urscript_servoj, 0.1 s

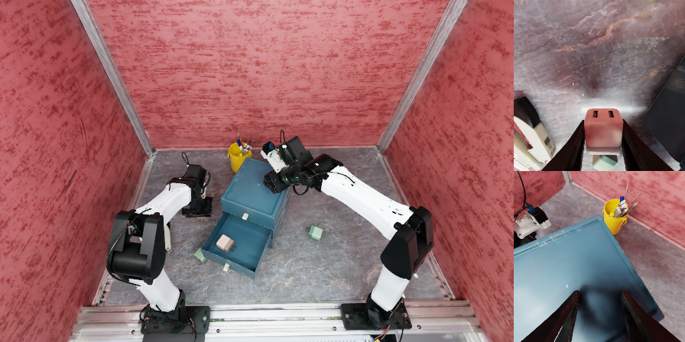R joints 39 102 97 -45 -1 0, 371 -2 235, 51 40 -76, 63 -78 1, 54. L joints -8 96 64 -45 -1 -8, 337 257 70, 23 -1 -97, 0 -100 1, 40. Camera -141 57 880, 65 -1 -76, -2 -100 0
servoj([0.6836, 1.7747, 1.6970, -0.7835, -0.0115, 0.0022]) # right
rq_move(103) # right
servoj([-0.1425, 1.6725, 1.1202, -0.7832, -0.0168, -0.1465]) # left
rq_move(140) # left

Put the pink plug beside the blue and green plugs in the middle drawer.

servoj([0.6864, 1.7870, 1.6654, -0.8381, -0.0123, 0.0046]) # right
rq_move(100) # right
servoj([-0.1352, 1.4999, 1.1442, -0.9409, 0.0615, 0.0924]) # left
rq_move(255) # left
